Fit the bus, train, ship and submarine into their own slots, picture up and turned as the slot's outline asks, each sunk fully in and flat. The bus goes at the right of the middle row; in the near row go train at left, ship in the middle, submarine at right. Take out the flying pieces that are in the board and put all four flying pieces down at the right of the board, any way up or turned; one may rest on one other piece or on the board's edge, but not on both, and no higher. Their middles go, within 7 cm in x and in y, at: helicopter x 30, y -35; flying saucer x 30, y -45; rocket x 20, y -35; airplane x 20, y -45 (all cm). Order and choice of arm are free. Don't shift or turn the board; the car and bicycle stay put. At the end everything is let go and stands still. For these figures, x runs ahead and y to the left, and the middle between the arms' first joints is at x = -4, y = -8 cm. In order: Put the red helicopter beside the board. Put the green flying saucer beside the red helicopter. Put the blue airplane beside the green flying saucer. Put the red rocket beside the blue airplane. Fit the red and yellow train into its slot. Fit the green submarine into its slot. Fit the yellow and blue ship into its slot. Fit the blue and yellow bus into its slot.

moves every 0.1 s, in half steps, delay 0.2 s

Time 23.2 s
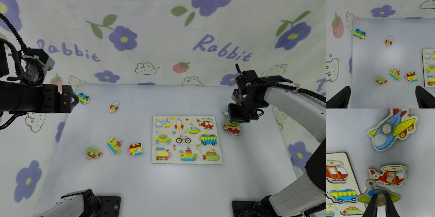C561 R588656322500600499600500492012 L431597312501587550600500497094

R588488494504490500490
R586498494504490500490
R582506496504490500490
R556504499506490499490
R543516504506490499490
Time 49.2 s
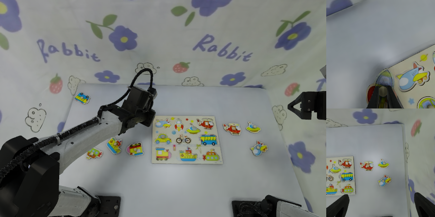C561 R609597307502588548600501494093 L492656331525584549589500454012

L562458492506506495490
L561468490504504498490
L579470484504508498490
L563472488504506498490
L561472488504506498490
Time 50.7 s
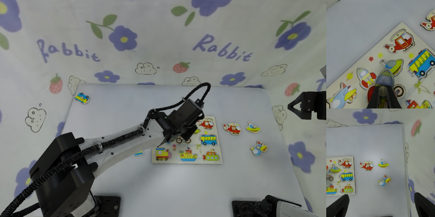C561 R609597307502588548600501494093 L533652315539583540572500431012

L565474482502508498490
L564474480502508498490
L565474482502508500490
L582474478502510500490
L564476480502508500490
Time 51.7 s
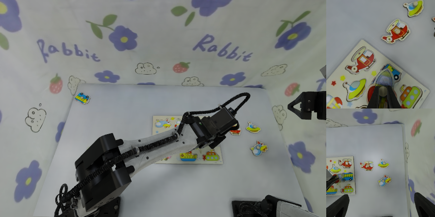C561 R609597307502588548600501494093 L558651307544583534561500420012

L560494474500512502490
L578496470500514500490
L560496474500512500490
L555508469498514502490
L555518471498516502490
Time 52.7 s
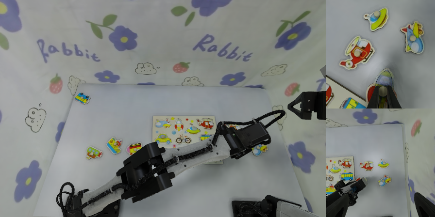C561 R609597307502588548600501494093 L582661298547584527548501412012

L529520487498514496490
L529508489499512492490
L531496493501510490490
L530490495501508488490
L527496493501508490490
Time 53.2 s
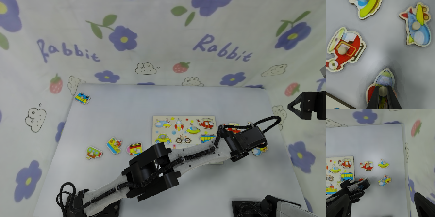C561 R609597307502588548600501494093 L583667297545586524545502410012

L523504492499508492490
L519512492499508494490
L517516490497508494490
L515512491497506494490
L513508491498506496490
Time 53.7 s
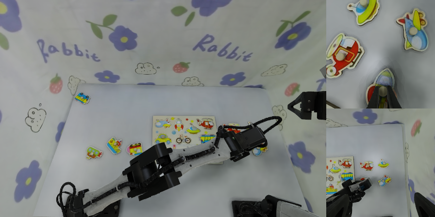C561 R609597307502588548600501494093 L585668297547585524543502410012

L511504491500506496490
L511502493500506496490
L511500491498506496490
L513498491498504496490
L511498493
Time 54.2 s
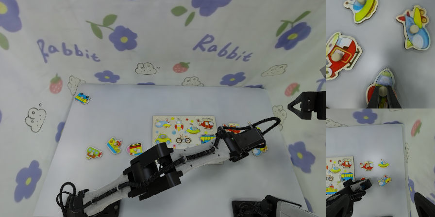C561 R609597307502588548600501494093 L585669297548585524542501409012

L510496495
L508496495
L506496495
L506496497
L504496498
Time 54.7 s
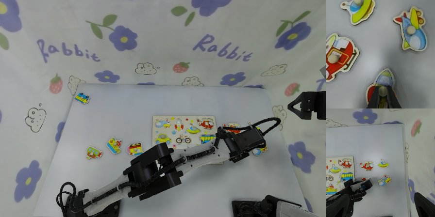C561 R609597307502588548600501494093 L586670296549584522541500409012

L502496500
L498496502
L498496504
L498496504
L498498502
L496500502
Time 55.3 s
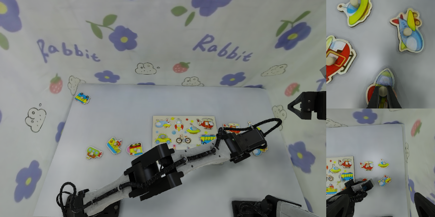C561 R609597307502588548600501494093 L587669295550584522541500409012

L496500502
L496500502
L496500502
L496500502
hold
hold
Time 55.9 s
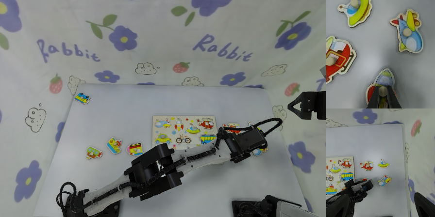C561 R609597307502588548600501494093 L587669295550584522541500409012

L498500502502500500530
L498500502502500500530
L498500502502500500523
hold
hold
hold
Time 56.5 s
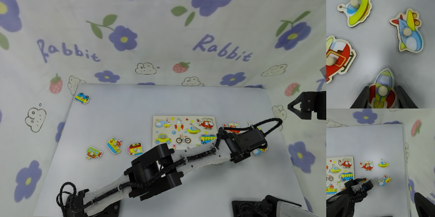C561 R609597307502588548600501494093 L587669295550584522540500408041

L500482502502500496500
L502464502501500494500
L508434503505500487500
L511408505506500483500
L494382505503508488500
L478358502501516492500
L450368499500524498500
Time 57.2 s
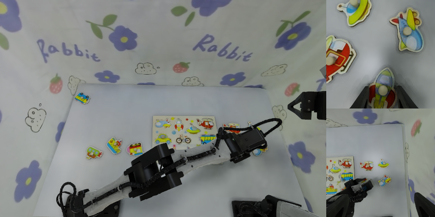C561 R609597307502588548600501494093 L586669295550584522540500408041

L430384499496528502500
L414410500496530504500
L401446495495532511500
L398470488493534513500
L402478483493534513500
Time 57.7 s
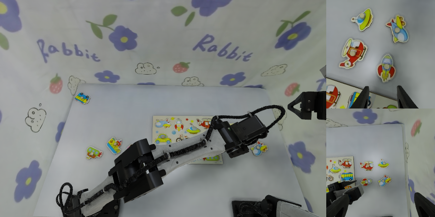C561 R609597307502588548600501494093 L577654296550585515527501404041

L402474483493536513500
L404466483495536511500
L402462485497536508500
L400466483497536508500
L398470482497536510500
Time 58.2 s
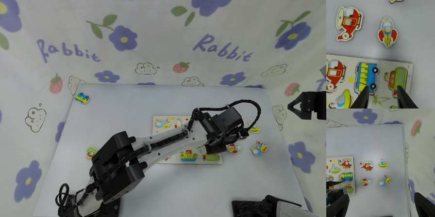C561 R609597307502588548600501494093 L558656295541591504509500400041

L400472481497534510500
L398476480497534512500
L395476478497536512500
L396478480497536512500
L393478478497536512500
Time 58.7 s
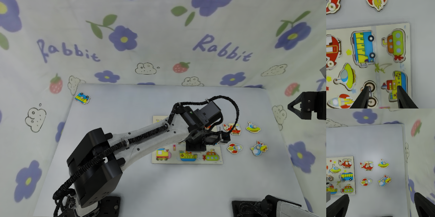C561 R609597307502588548600501494093 L539655295532595497488501401041

L391480478497534512500
L391480476497534514500
L391482478499534514500
L389484478501534514500
L387486479502534516500
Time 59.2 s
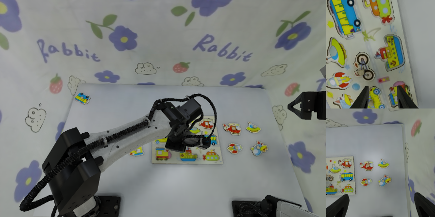C561 R609597307502588548600501494093 L521656294523597493469500405041

L384488483504534518500
L384490485506534518500
L382492483506534520500
L384494481508534519500
L386498483508534519500
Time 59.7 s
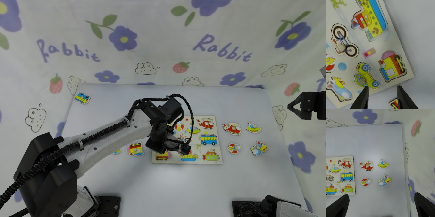C561 R609597307502588548600501494093 L503657293514599492451500413041

L390500482506532520500
L418496486503524514500
L430498487503522512500
L438502484503520512500
L436504484503518512500
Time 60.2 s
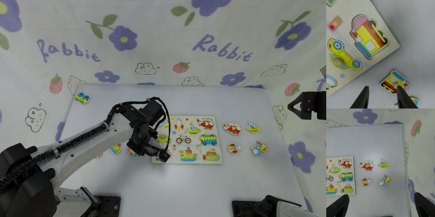C561 R609597307502588548600501494093 L488658293506600496437501422041

L445502489505514510500
L457498494505510506500
L467498495504508504500
L471500495504506504500
L473504493502506504500
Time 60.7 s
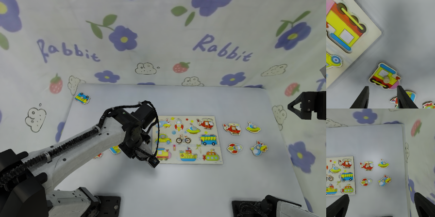C561 R609597307502588548600501494093 L480661291502600497431499428041

L473504493503506506500
L475504494502504504500
L475502494502504504500
L477498494
L481492494
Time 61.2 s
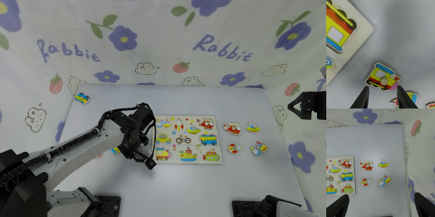C561 R609597307502588548600501494093 L478664291500600498428499431041

L485490493
L485490491
L483490492
L483490490
L485490489
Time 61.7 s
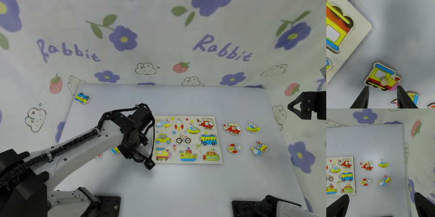C561 R609597307502588548600501494093 L478664292500600499427500432041

L487494489
L489500489496498504500
L491502489496498504500
L493500493
L498500496
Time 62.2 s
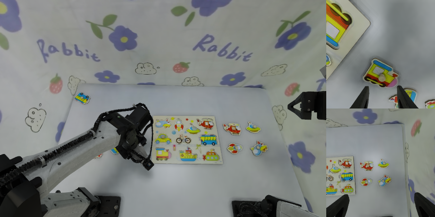C561 R609597307502588548600501494093 L476663291500600500427500431041

hold
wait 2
L501510506
L501518510
L501524514
L504528518
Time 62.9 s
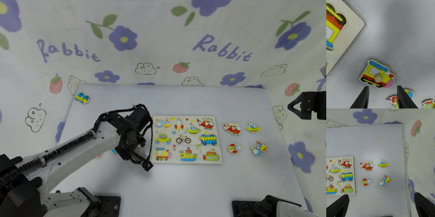C561 R609597307502588548600501494093 L475664290498600499428498431041

L506530522
L506534522
L506534520
L508532517
L507530515
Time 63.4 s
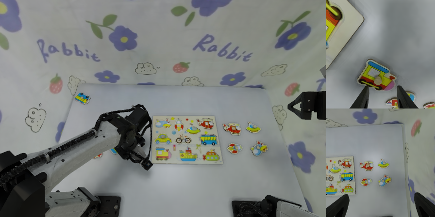C561 R609597307502588548600501494093 L474666291499600499429498430041

L507526513
L507522511
L505518512
L505518512
L505518510
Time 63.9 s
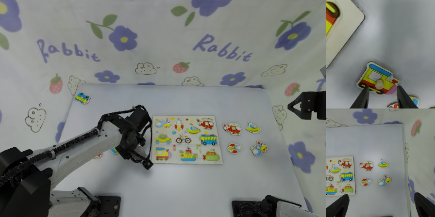C561 R609597307502588548600501494093 L475668292499600500429499430041

L505518510
L505514508
L503508506
L502502504
hold
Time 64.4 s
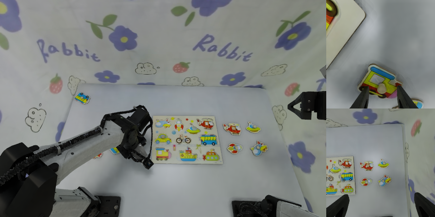C561 R609597307502588548600501494093 L475670293499600499428499431041

hold
hold
hold
L500500500498500500460
L500500500498500500460
L500500500498500500482
